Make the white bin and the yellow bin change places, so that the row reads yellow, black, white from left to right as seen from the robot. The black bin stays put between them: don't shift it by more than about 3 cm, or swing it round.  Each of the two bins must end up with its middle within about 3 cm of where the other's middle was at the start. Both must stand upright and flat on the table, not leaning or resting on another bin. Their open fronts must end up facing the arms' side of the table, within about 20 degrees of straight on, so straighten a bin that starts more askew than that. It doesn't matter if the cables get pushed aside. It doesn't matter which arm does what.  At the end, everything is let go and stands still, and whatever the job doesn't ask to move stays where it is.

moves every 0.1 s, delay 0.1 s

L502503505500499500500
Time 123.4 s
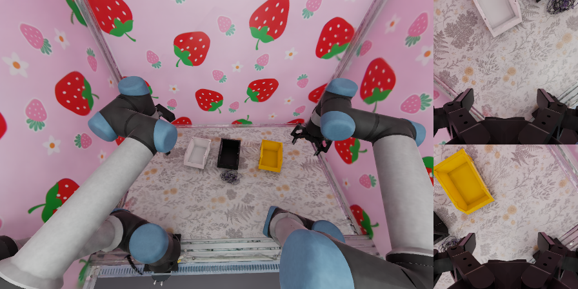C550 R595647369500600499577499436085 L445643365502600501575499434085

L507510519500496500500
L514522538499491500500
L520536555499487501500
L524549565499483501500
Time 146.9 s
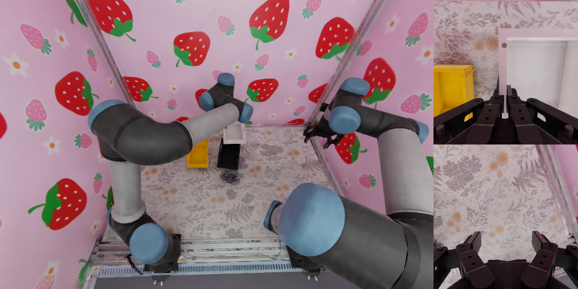C550 R612652380500600500592500460070 L513675429500600501600500503003

L598513468
L582513464
L577513461
L588514453
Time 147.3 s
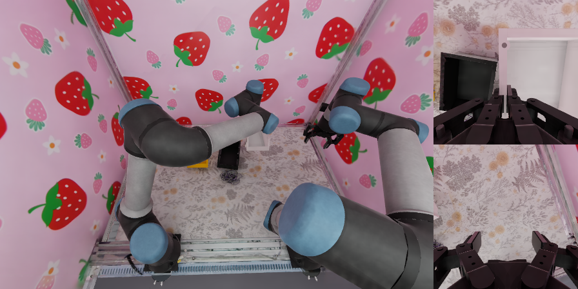C550 R612652380500600500592500460070 L548679417500600501600500503003

L553511468
L522507485
L505505496
L500503500
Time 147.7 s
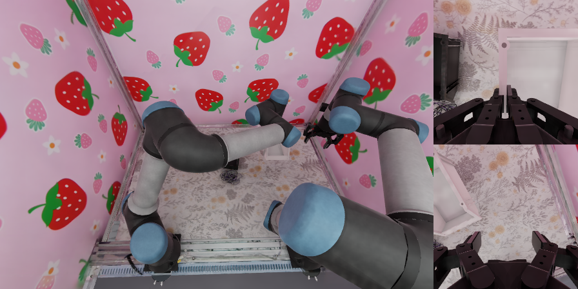C550 R612652380500600500592500460070 L567681407500600500600500503003

L500503500
L500504500
L500504501
L500502501
L500501500
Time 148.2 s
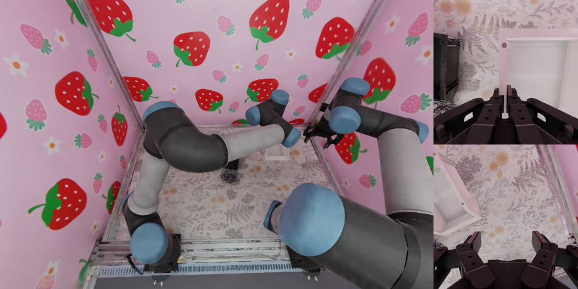C550 R612652380500600500592500460070 L567682407500600500600500503003

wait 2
L499507500
L499513500
L499517500
L500517500
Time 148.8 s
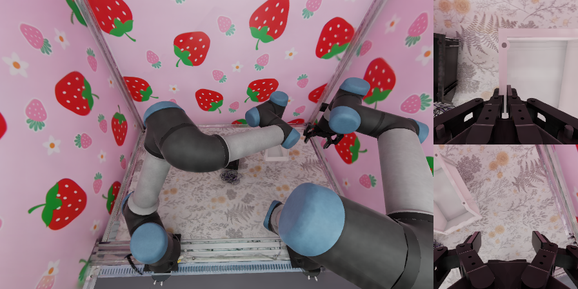C550 R612652380500600500592500460070 L567685407500600500600500503003

L499518500
L499518500
L499518499
L499514499
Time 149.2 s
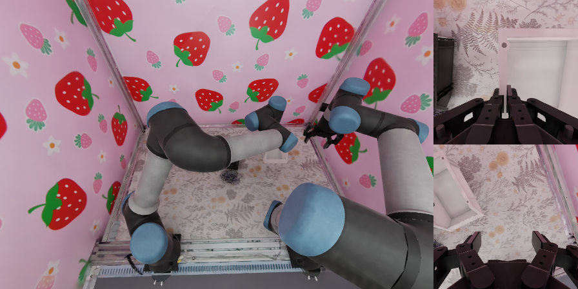C550 R612652380500600500592500460070 L567691407500600500600500503003

L499515499
L499516499
L499519500
L499518500
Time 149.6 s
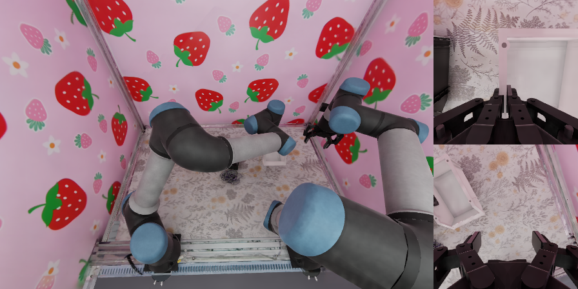C550 R612652380500600500592500460070 L567696407500600500600500503003

L499518499
L499518499
L499518499
L499515499
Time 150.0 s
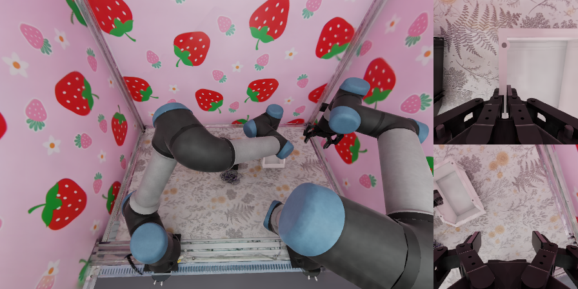C550 R612652380500600500592500460070 L567702407500600500600500503003

L499512499
L499510499
L499508499
L499507499
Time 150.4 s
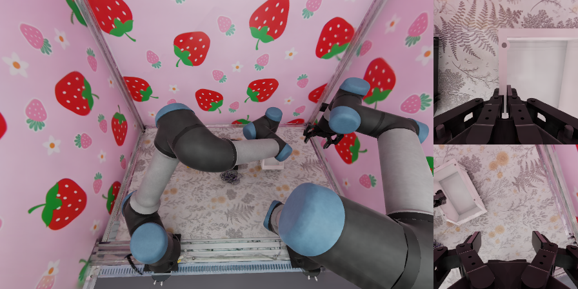C550 R612652380500600500592500460070 L567706407500600500600500503003

L500503499499500500523
L500501499499500500523
L499497500499500500523
L499495500500500500513
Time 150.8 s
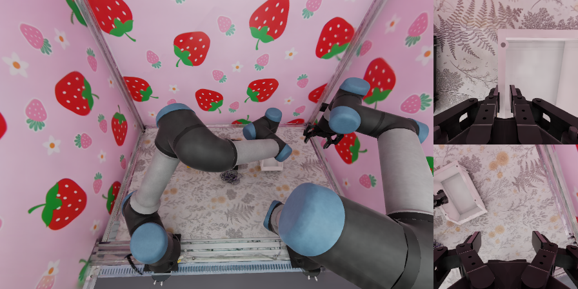C550 R612652380500600500592500460070 L567706407500600499600500503019

L499478500
L500462500
L499446498500500500540
L497441496500500499540
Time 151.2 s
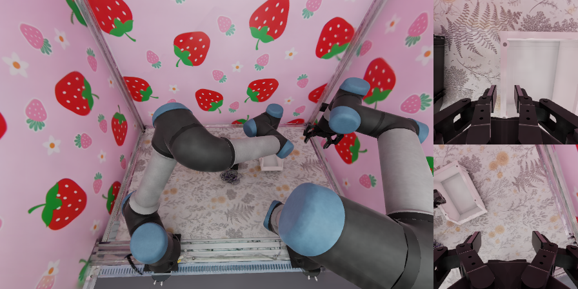C550 R612652380500600500592500460070 L567698407500600499600500503026

L494441486501500499540
L492445478501500499533
L495465482501500500521
L498484493500500500509
